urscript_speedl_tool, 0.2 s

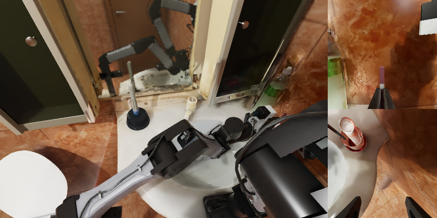R 454 413 191, 26 90 34, 93 -14 -35, 66. L 408 422 320, 93 -30 20, 21 0 -98, 5. Camera 557, 0 75 66, 100 0 0

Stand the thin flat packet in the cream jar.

speedl(in_tool([0.000, 0.000, 0.000, 0.00, 0.00, 0.00]), a=5) # right
rq_move(73) # right
speedl(in_tool([-0.029, 0.000, -0.010, 0.00, 0.00, 0.00]), a=5) # left
rq_move(253) # left
